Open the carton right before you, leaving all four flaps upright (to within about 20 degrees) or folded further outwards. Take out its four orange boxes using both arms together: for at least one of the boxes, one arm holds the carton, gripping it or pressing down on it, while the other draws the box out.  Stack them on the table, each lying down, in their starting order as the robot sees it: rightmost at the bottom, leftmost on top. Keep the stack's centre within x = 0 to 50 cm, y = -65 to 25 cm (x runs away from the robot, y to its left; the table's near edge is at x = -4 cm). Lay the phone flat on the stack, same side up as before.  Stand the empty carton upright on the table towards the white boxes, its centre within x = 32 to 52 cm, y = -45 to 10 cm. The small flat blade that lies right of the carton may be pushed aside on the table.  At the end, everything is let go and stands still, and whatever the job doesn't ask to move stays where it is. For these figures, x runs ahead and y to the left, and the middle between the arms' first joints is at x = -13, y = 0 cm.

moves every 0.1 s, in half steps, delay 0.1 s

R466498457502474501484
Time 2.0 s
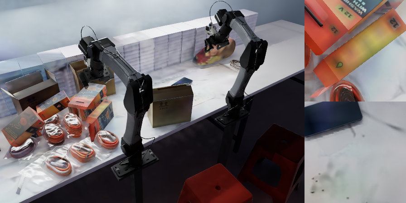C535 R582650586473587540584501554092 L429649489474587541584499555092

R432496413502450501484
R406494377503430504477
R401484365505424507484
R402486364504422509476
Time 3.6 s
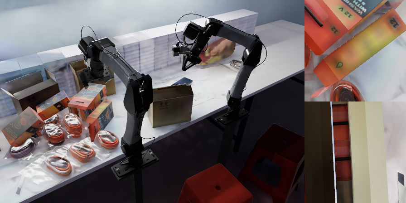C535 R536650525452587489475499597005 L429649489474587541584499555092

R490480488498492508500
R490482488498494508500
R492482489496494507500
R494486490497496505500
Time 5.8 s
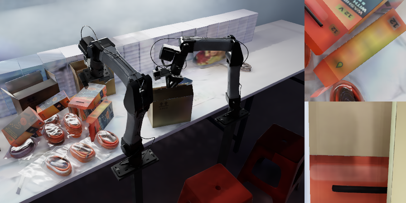C535 R518673516470595489468501595015 L429649489474587541584499555092

R517502511504506497500
R515500510503506499500
R514498507504504500527
R510496503504504500527
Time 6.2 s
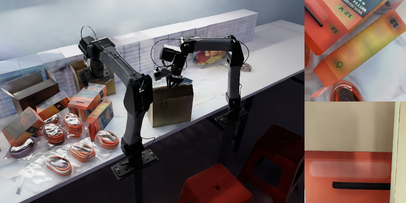C535 R519674515470595488468502595022 L429649489474587541584499555092

R509500500505504498539
R506504497504504497527
R509504487502502496537
R511500479501502498525
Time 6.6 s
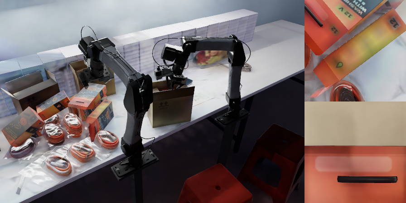C535 R520673515469595490470500595074 L429649489474587541584499555092

R510500480501502498511
R509500487
R498496526
R488494562
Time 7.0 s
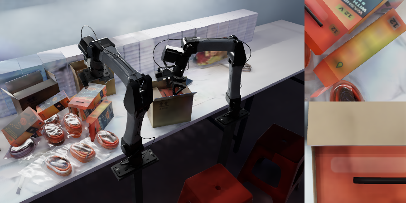C535 R520673512470595491470500595092 L429649489474587541584499555092

R481500585
R470504593
R471512555493516505487
R475516523486540509487
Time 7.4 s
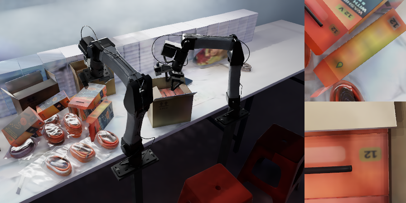C535 R518672525468595494475498597089 L429649489474587541584499555092

R487514491478572516476
R503508477473596518482
R508494471471612521473
R508490472470622523481
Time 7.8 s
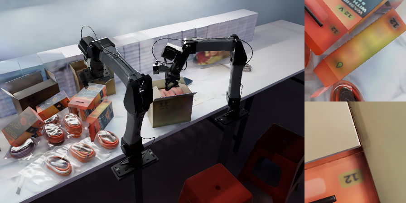C535 R515675523458591498506506600057 L429649489474587541584499555092

R506496483470628523473
R506502488470630523481
R505500491472632524475
R501498494475632527483
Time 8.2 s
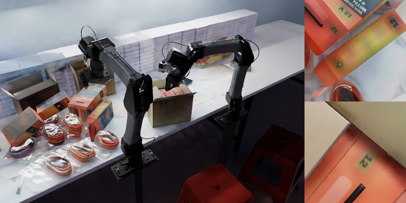C535 R515674515451586513558521579021 L429649489474587541584499555092

R498508499481614524484
R493522505486592518492
R488532510492562512500
R488534510497536505500
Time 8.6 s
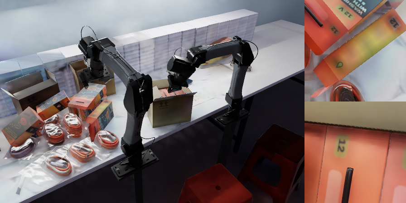C535 R515676512453584529585535539000 L429649489474587541584499555092

R491532509502520501500
R495538506505510496500
R495532504505506494500
R495526504505504494500
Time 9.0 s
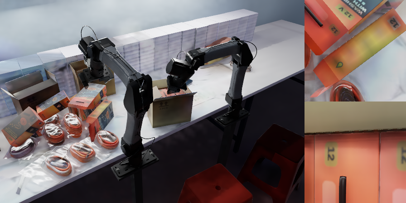C535 R514678513453583531588539528000 L429649489474587541584499555092

R495522504507502495500
R495520504507502495500
R497520505507502495500
R497520505507500495500
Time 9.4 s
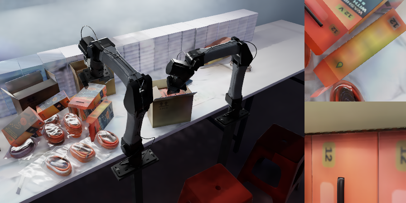C535 R514679513454583532588539527000 L429649489474587541584499555092

R498518504505500496500
R498516504503500495500
R501516503503500495500
R502514501
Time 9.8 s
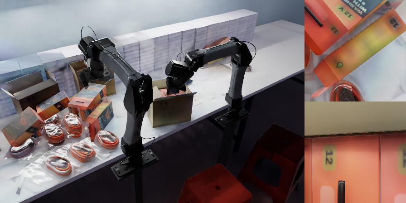C535 R513679513454582534588538528000 L429649489474587541584499555092

R502514501
R502514501
R502514501
R483498498498500508500
R467482494493500521500
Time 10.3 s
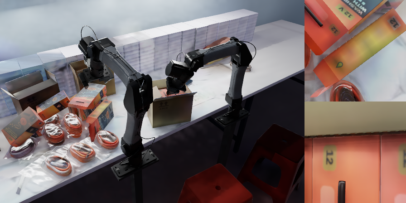C535 R513679513453581534588539528000 L429649489474587541584499555092

R451480490495500518500
R446478488497500510500
R436460485499500506500
R432444483497500505500
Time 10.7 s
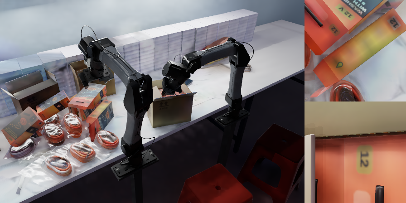C535 R505679511448579533585544527000 L429649489474587541584499555092

R418446480496500507500
R401454474496500512500
R399486473495500509500
R405512475497500505500
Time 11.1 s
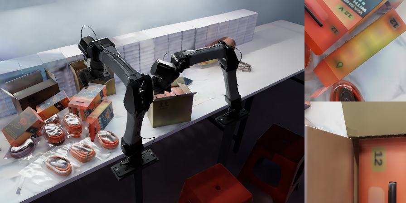C535 R492676507448579534585544527000 L429649489474587541584499555092

R475492496
R544466516498500504500
R596450532502500488500 L527510500503524513500
R622440538506500476500 L555522499504550522500
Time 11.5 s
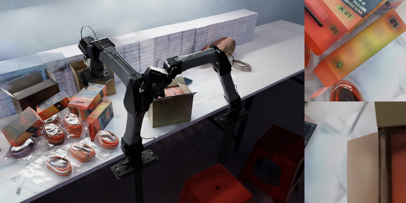C535 R488681506450580534587542527000 L429650489474587541584499555092

R638468542511500456500 L579524496506570532500
R630490540512500450500 L589518499508580536500
R617486536512500455500 L593522503508586538500
R621486536511500452500 L591526507506588537500
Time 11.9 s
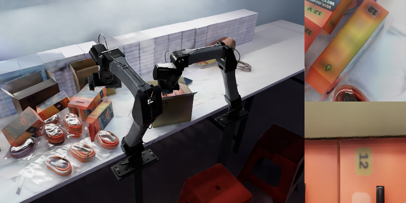C535 R511679513476587542595512530000 L440654488475582552595512527092

R598486528504500471500 L591528507506588537494
R579488521498500490500 L589528506506588537494
R569482515 L592528505506588537500
R559476512493500501500 L592526505508586538500
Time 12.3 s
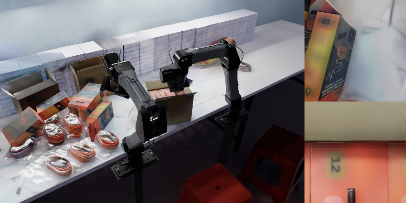C535 R526680518491587548595493530000 L454660488485577563594530486087

R551458511494500503500 L591526502508586538500
R551442511493500505500 L589528501508584538500
R564434515492500507500 L588530500508584538500
R576436519492500507500 L586528499508582538500
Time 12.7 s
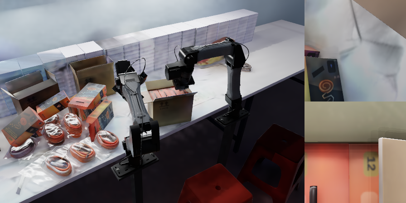C535 R532676520491588547595494530000 L469665488501572569571548449087

R582462520492500507514 L581528499508576538495
R580484519493500510510 L580528501508572538495
R557496512493498510520 L580522507507552531486
R526498502493500514513 L579516516507534522488
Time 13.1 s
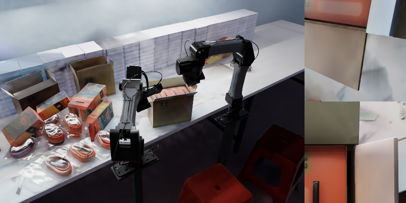C535 R545672523491588547595494530014 L485670488519571567534560427079

R492500494493500514514 L564514524504512513478
R476502490493500510507 L548518529499494506484
R464502486494500508509 L522518527498486504471
R458506485495500506507 L504516522500486500478
